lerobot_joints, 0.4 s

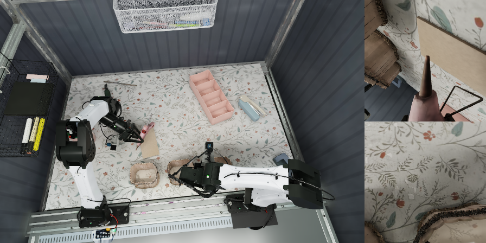R joints 73 75 44 -55 35 81, 154 -134 83, 56 -11 -82, -17 -98 2, 7. L joints -6 123 88 -80 48 -107, 300 144 77, -37 -71 -60, 78 10 -61, 30. Camera -83 -29 936, 47 -2 -88, -9 -100 -2
{"right_j1.pos": 73.3, "right_j2.pos": 75.3, "right_j3.pos": 43.8, "right_j4.pos": -54.6, "right_j5.pos": 34.9, "right_j6.pos": 81.0, "right_grip.pos": 8, "left_j1.pos": -5.6, "left_j2.pos": 123.0, "left_j3.pos": 87.6, "left_j4.pos": -80.5, "left_j5.pos": 48.0, "left_j6.pos": -106.8, "left_grip.pos": 32}

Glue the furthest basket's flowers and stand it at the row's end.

{"right_j1.pos": 73.3, "right_j2.pos": 75.7, "right_j3.pos": 43.6, "right_j4.pos": -54.7, "right_j5.pos": 34.3, "right_j6.pos": 81.1, "right_grip.pos": 0, "left_j1.pos": -4.1, "left_j2.pos": 125.4, "left_j3.pos": 84.2, "left_j4.pos": -78.1, "left_j5.pos": 54.8, "left_j6.pos": -114.5, "left_grip.pos": 0}
